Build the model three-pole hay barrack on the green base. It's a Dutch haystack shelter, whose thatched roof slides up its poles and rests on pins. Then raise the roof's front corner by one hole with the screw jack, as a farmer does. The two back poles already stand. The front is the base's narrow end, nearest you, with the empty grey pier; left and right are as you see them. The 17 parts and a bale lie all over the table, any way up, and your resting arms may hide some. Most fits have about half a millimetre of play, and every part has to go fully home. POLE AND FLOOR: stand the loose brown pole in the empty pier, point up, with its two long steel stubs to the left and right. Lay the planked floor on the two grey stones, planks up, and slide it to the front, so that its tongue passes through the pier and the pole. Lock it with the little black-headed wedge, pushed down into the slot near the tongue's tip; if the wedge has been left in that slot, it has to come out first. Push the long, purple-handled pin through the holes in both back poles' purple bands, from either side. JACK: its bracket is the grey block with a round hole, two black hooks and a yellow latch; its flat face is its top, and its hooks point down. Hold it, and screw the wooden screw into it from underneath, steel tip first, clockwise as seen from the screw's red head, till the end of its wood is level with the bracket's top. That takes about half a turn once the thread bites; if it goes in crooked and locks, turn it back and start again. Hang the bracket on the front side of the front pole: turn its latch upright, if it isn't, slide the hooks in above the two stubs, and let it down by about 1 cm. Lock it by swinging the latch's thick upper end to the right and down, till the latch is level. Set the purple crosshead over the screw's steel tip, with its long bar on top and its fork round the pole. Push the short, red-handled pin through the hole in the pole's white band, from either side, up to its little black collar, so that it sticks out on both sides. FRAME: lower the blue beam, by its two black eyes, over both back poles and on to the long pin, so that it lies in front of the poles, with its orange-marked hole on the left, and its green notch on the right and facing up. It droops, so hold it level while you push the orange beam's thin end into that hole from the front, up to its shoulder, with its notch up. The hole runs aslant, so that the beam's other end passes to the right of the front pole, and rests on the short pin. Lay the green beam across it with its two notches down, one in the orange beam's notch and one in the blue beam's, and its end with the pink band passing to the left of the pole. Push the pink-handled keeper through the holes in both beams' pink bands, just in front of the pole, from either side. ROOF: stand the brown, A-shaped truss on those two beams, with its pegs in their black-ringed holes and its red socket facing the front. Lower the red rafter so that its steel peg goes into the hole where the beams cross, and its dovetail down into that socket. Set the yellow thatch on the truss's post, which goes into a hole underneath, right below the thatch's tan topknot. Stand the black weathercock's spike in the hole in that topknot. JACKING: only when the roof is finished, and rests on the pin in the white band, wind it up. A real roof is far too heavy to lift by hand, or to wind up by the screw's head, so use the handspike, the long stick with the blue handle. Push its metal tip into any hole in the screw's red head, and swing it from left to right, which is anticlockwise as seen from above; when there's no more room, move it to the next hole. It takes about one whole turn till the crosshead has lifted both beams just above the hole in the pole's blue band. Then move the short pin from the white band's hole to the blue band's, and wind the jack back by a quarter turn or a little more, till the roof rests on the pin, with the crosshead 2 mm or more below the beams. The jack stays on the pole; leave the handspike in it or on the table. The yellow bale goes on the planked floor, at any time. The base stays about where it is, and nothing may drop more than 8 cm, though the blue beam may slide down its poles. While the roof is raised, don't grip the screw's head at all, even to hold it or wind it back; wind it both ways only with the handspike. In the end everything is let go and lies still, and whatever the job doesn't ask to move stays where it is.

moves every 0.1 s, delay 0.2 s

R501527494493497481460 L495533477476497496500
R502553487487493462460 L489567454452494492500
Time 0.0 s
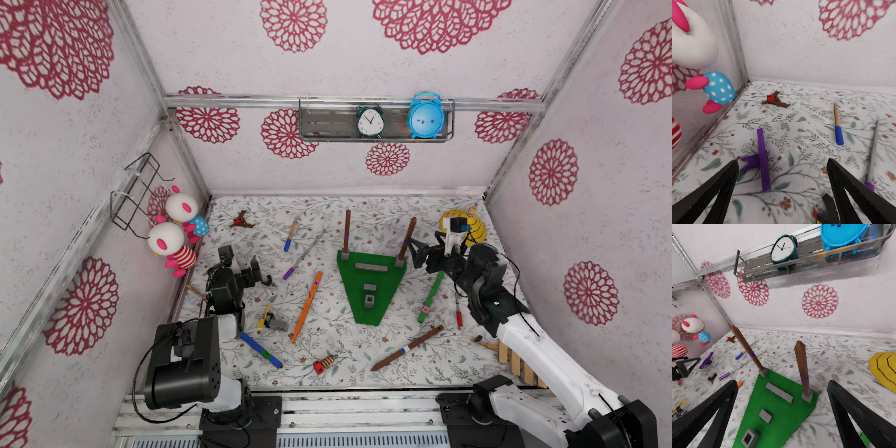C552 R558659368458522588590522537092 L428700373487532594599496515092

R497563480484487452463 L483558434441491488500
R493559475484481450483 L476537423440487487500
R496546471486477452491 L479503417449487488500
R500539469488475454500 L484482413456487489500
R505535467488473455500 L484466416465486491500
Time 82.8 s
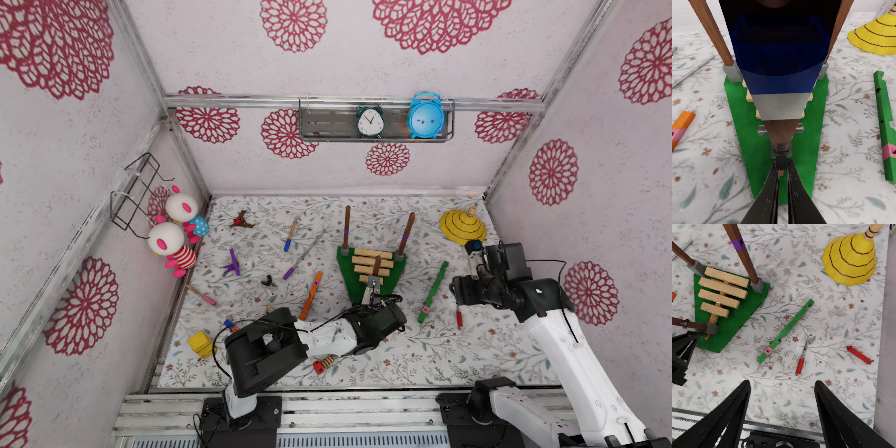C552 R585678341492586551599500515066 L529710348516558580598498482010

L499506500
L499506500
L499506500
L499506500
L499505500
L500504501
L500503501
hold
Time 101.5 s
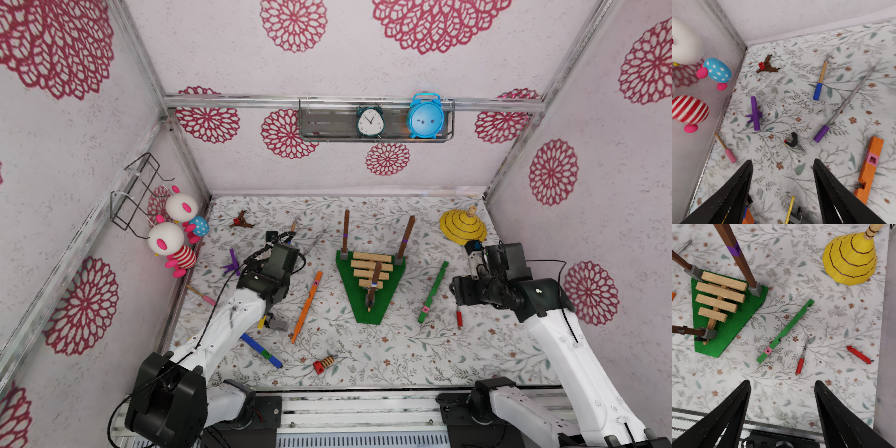C552 R585679341492586551599500515065 L449687361467568565594528519063

L441485470492487490500
L448488460491488488500
L455491454490489486500
L467506448485491483500
L475518445481492479500
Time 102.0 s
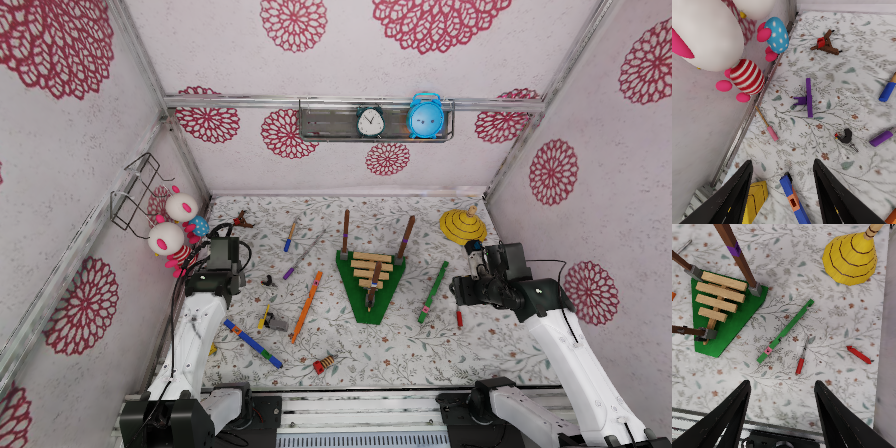C552 R585679341492586551599500515065 L420682348458577548588522543063

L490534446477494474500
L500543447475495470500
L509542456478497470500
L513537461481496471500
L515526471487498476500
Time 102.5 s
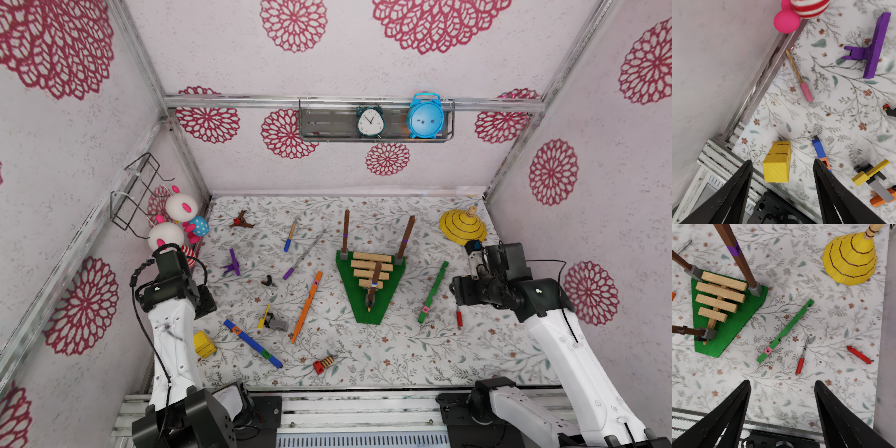C552 R585679341492586551599500515065 L408692325473595518582513556063

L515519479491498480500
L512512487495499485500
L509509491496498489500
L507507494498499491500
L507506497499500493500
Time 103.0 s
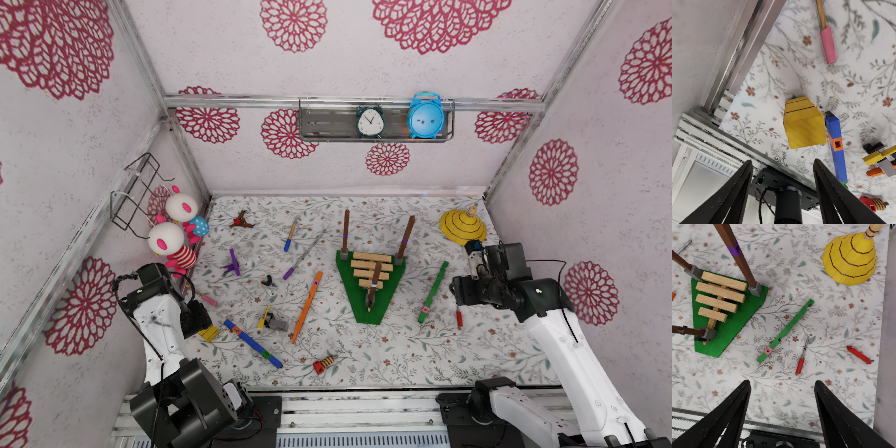C552 R585679341492586551599500515065 L409700315493600503580504560063

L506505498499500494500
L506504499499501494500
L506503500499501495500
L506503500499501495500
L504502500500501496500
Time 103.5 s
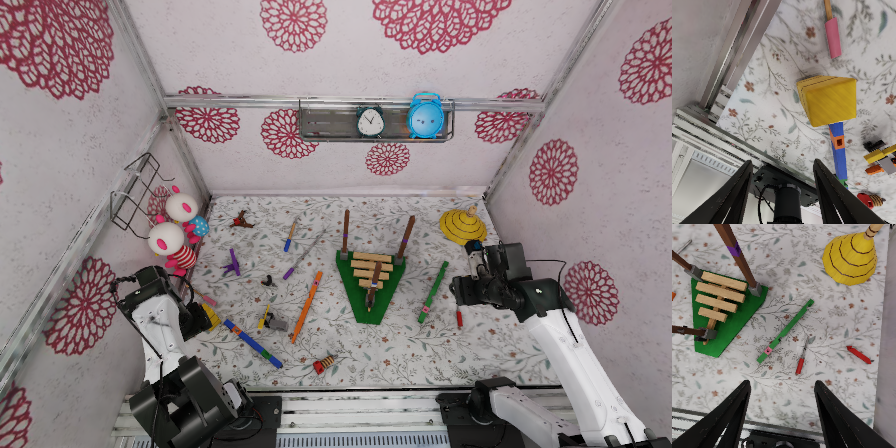C552 R585679341492586551599500515065 L410700314495600502579503561063

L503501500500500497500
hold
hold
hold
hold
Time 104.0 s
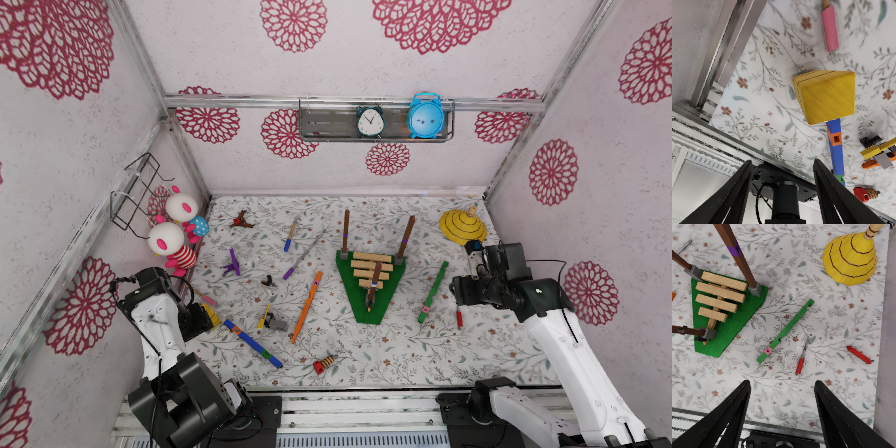C552 R585679341492586551599500515065 L411701314499600502580500561063

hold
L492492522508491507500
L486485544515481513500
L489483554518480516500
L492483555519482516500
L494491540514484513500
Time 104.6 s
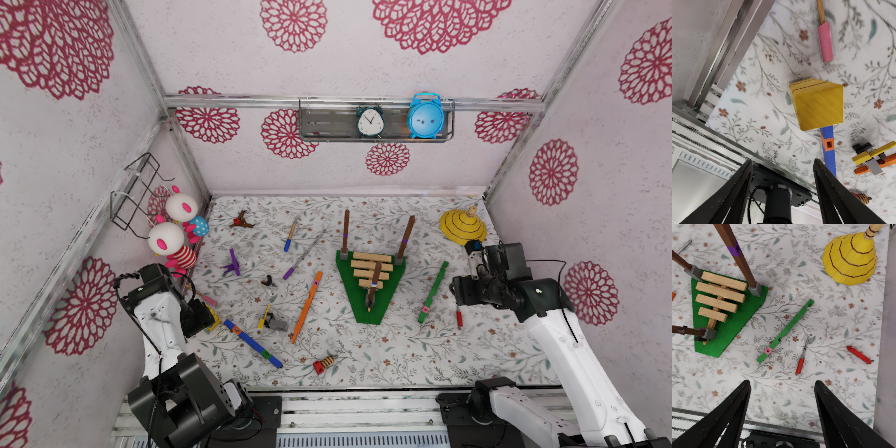C552 R585679341492586551599500515065 L411700319495600506575499566063

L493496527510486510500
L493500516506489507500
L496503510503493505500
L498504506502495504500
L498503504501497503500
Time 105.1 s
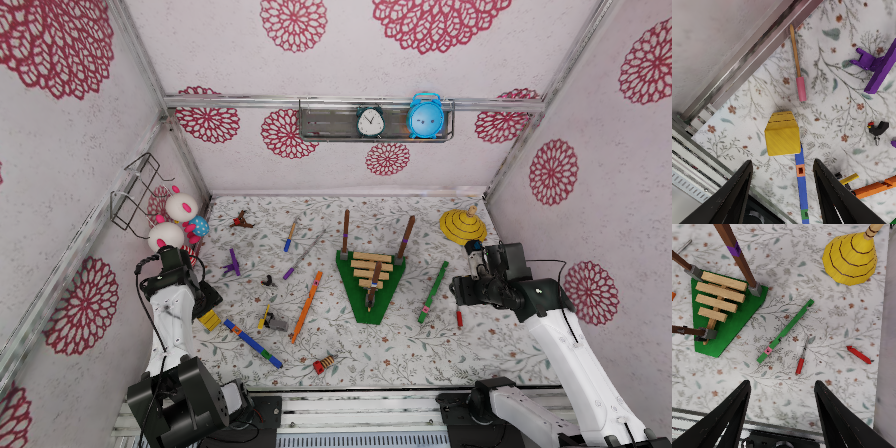C552 R585679341492586551599500515065 L412698330483597517566499575063

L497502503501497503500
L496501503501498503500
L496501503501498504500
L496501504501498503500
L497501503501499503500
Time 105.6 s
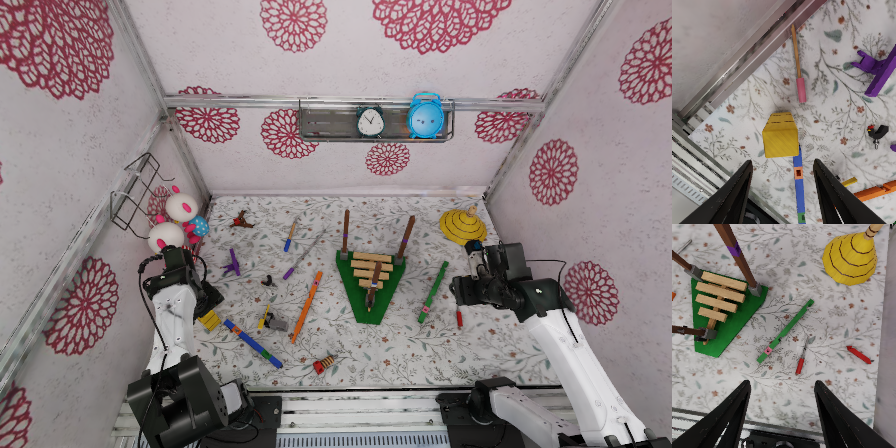C552 R585679341492586551599500515065 L412699331482597516565499576063

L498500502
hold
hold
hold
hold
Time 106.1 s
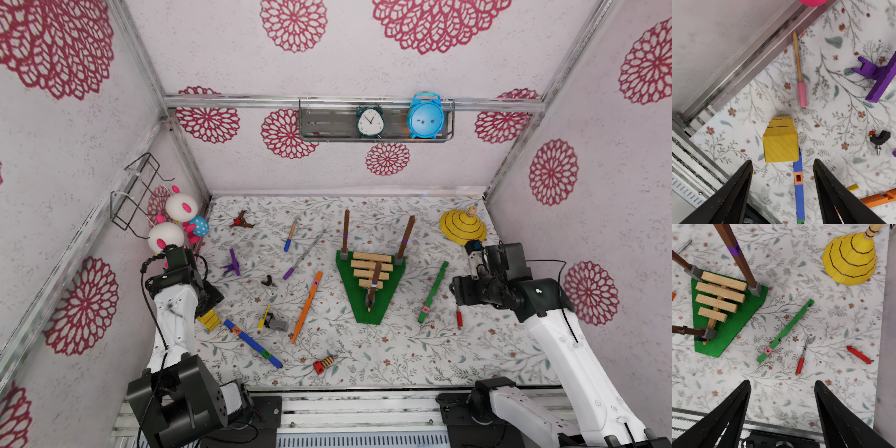C552 R585679341492586551599500515065 L411699331479596517564500577063

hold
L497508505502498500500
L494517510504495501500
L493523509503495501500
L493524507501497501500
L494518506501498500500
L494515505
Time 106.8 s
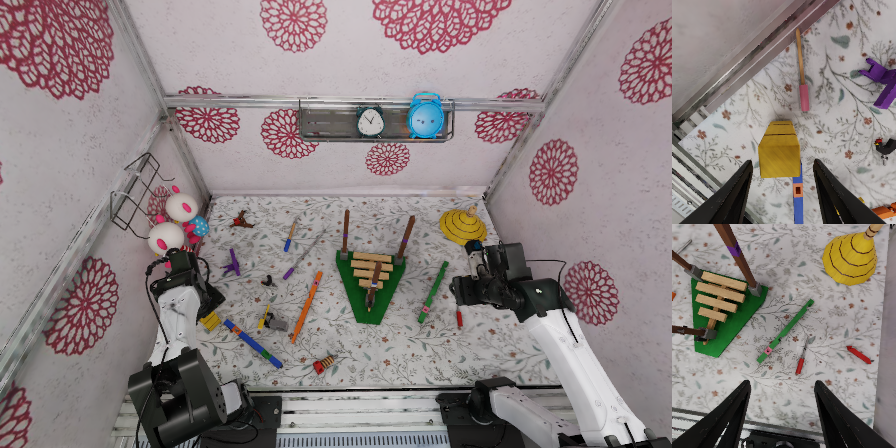C552 R585679341492586551599500515065 L410705332479596517561500579063

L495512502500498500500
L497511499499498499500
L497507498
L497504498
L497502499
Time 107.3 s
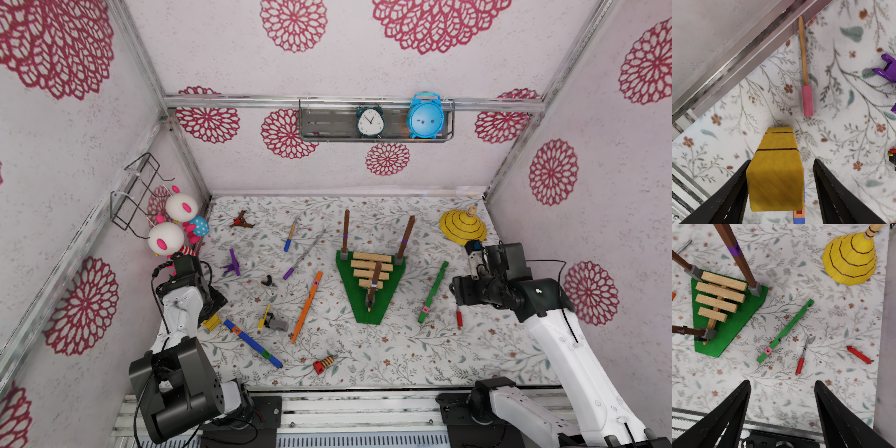C552 R585679341492586551599500515065 L410710333479596516561500579063

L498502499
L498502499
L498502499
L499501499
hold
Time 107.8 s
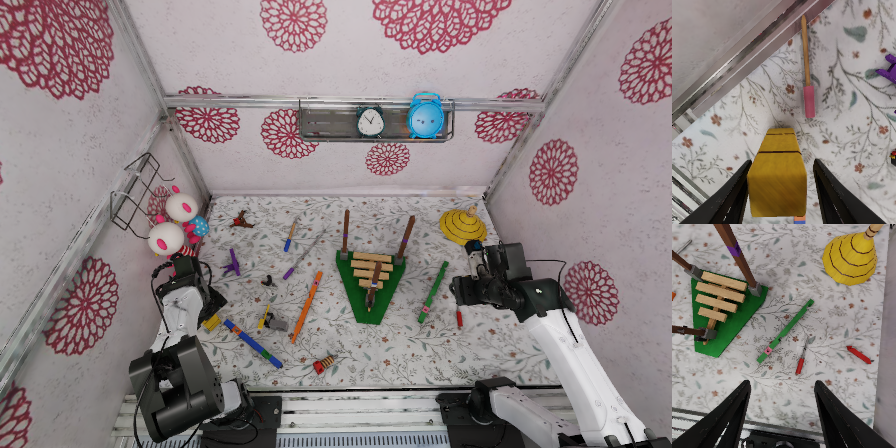C552 R585679341492586551599500515065 L410711333479596516560500580063

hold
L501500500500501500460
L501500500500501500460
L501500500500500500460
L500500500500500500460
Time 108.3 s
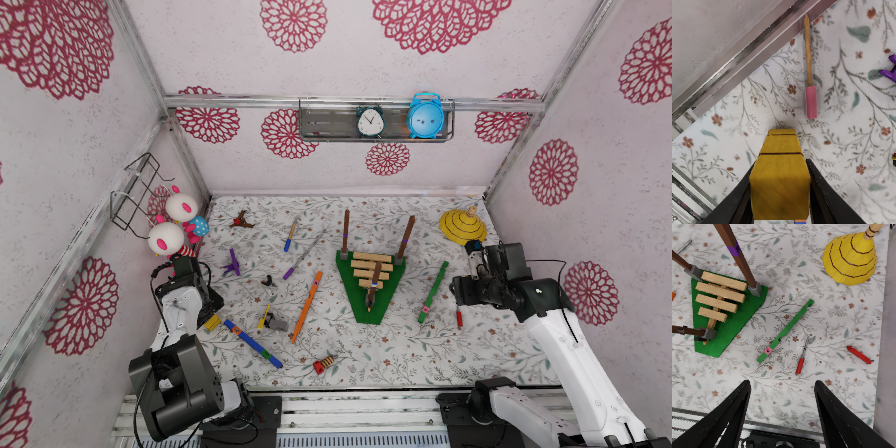C552 R585679341492586551599500515065 L409711332479597515560500580044

L500500500500501500460
L500500500500500500460
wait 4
R480490508503486499488 L503484507504500498490
R460481516507472499488 L505468514508499496490
R438469521510461499494 L516449532520502496490
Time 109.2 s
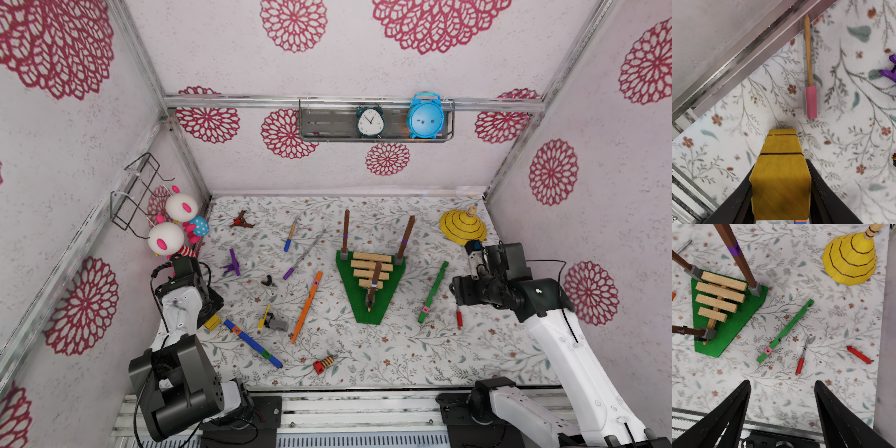C552 R585679341492586551599499516063 L409711332479597515560500580043

R425462522513455500500 L526435548532505497490
R418460517514454501500 L544432550540511495490
R417461512515455502500 L556432549543515492490
R414463503515454503500 L566432543543519488490
R411462496516453504500 L573434537542523484490
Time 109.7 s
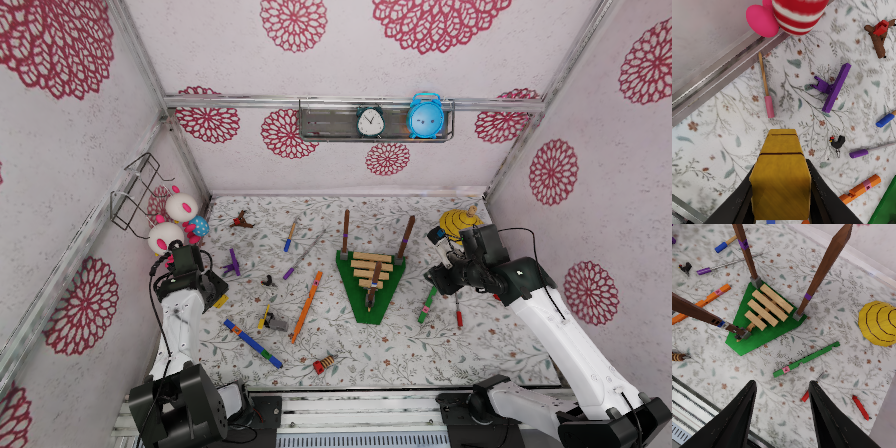C552 R562669347470581550581494559054 L418695344484589542564477573043

R409468490514451505500 L580445531536527480490
R408474485513449506500 L586454527531531477490
R410486493510450508500 L588471520522534475490
R410494501509450509500 L588481513515535475490
R416507512507454510500 L577488505510531478490
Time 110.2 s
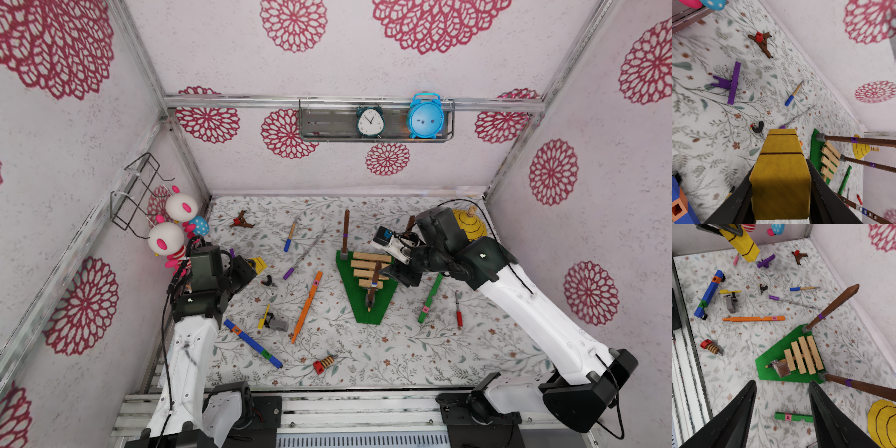C552 R529659345441573534534484593054 L445680355518564574572439535043

R420518517505457511500 L568493499507528482490
R434525514503464511500 L550490496506521486490
R444526512502469511500 L537487497506516489490
R459517504501476510500 L525487499506511492490
R468508499502481509500 L518490499505508495490
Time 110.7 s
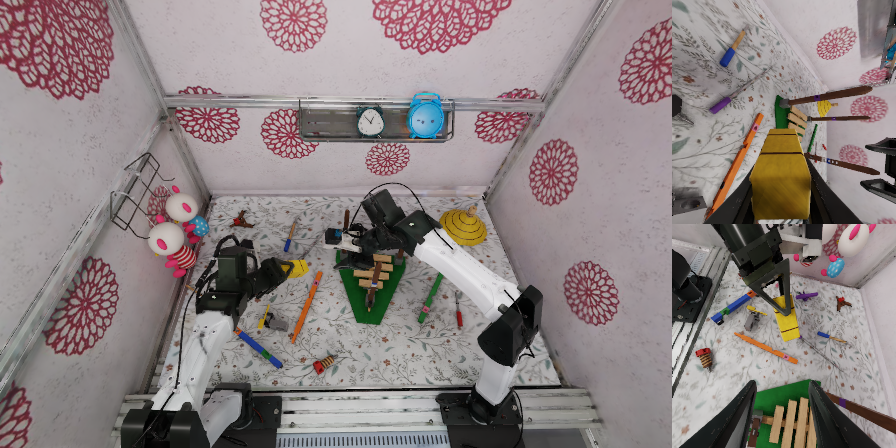C552 R500669354427568504489483598054 L470682355555554564563423511043

R478502495501486507500 L513491500505506496490
R483501495500490506500 L510490501505505497490
R487500495499493505500 L508490502505504497490
R491501494498495503500 L507490502505504498490
R492500494498495503500 L507490501505504498490
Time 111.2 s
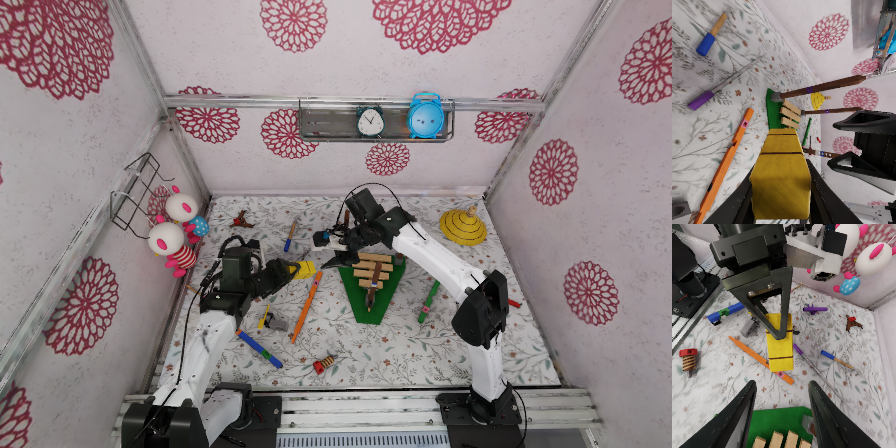C552 R492675357424564493475480595054 L474682354560551561561421507043

R492499494498496503500 L507490501505503498490
R492499493498496503500 L506491501504503498490
R493500493498496502500 L504493501503502499490
R494500494499497502500 L502495501
R496500496499498502500 L501497501
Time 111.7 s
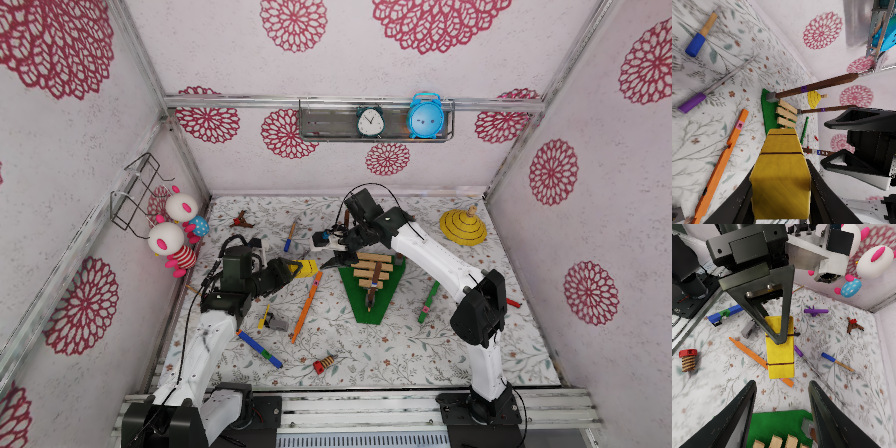C552 R491675357423563492473480594054 L476681355563548561559420503043

R498499498 L500498500
hold
hold
R501502500
R501502500
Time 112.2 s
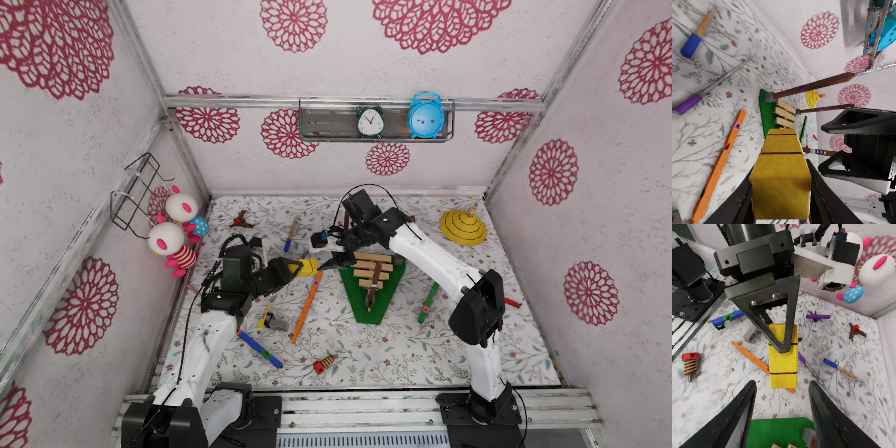C552 R490674355422562489471480594054 L476680355563548561559419502043

R501502500
R501502500
R501502500
R501502500
hold
hold
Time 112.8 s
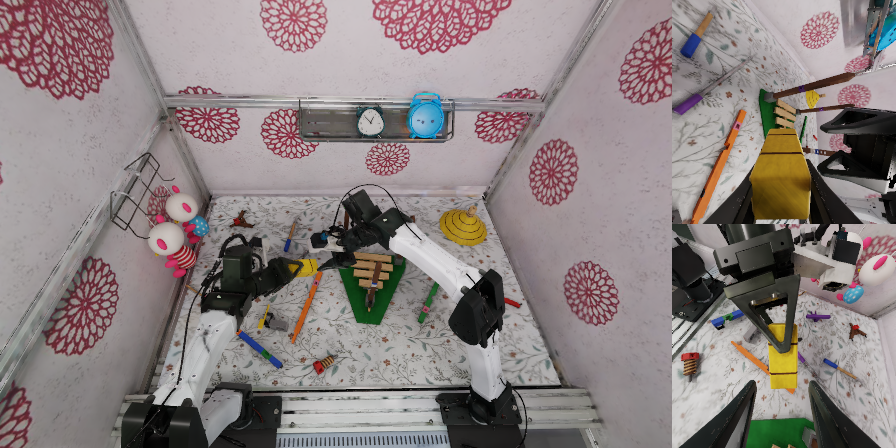C552 R490675355422562489471480594054 L476680355563548561559419502043

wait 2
R491503502502500500500
R482507503503500501500
R478511502
R477515502
R482513504501501500500
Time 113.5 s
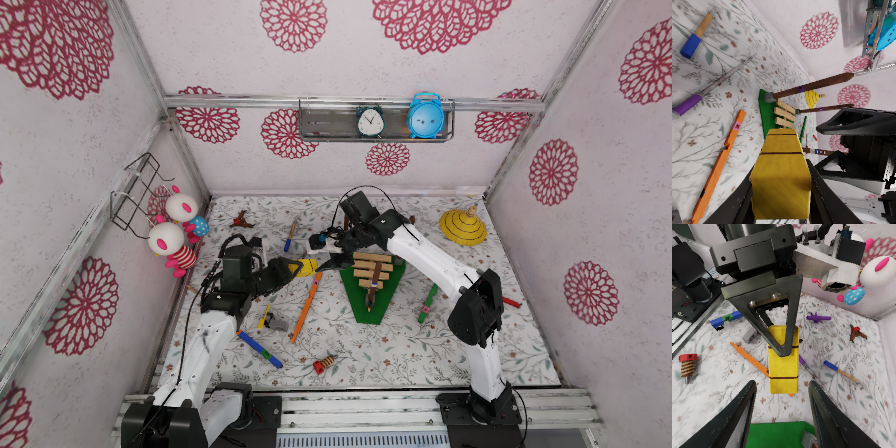C552 R487676355422561488470479593054 L476680355563547561559419501043

R486511505
R488510505
R488509504
R489508501501501499500
R491510500
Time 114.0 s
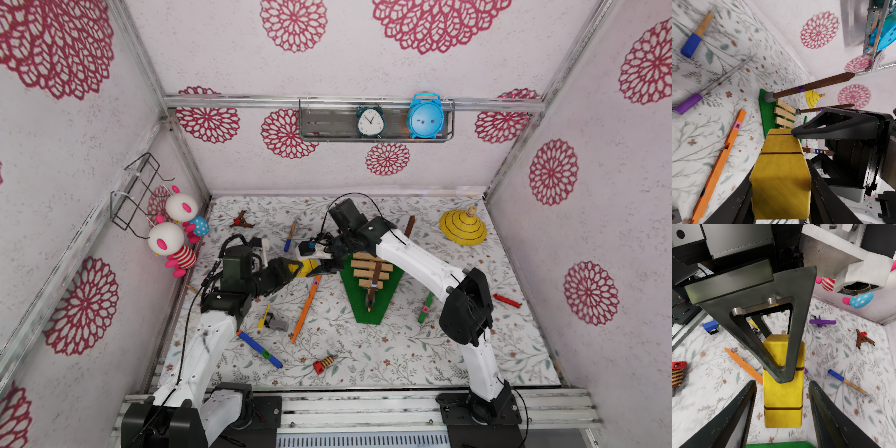C552 R481681354421561487469479593054 L476680355563548561559419502043

R494509502
R496506504
R498506504
R499506504
R499507504
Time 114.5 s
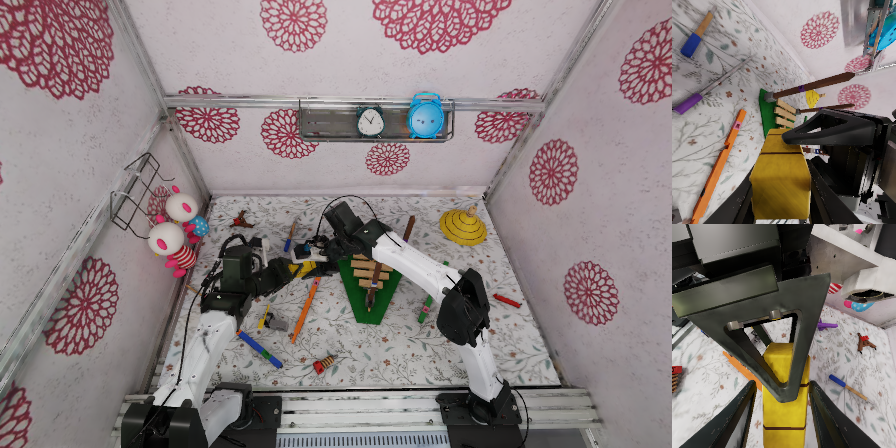C552 R479682353421560487468478592054 L476680355563548561559419502043

R499507504
R499506503
R499503502
R499500501
hold
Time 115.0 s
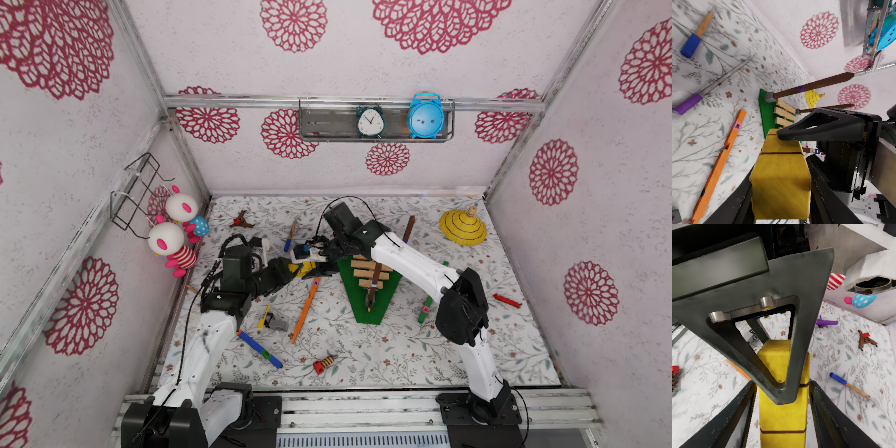C552 R479684354422561488469479593054 L476680355563548561559419501043

R500498500
R500497500
R500497500
R500498500
R500498500
R500498500
R500498500
R500498500
R500498500500499500460
R500498500499499500460
R500498499499499500462
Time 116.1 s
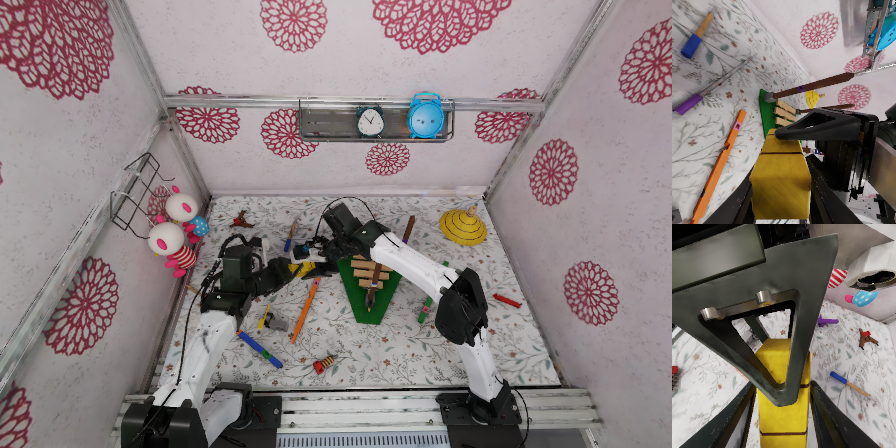C552 R479684354422562489470479593046 L476680355563548561559419501043

R500499499499499500462
R500500498499500500462
hold
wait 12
L500501500500500500514
L500501500500500500514
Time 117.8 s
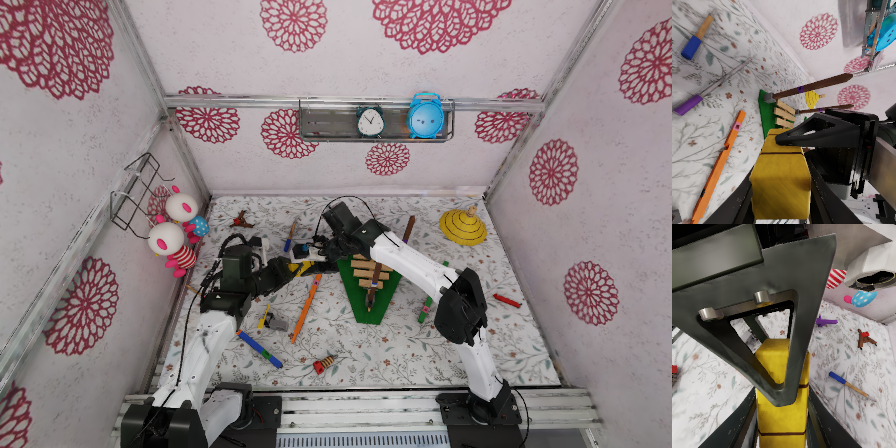C552 R478684354422562489469479593038 L476680355563547561559419501043

L500501501500500500513
L501501500
R501498502
R501498502
R501498502 L497502489497503500500
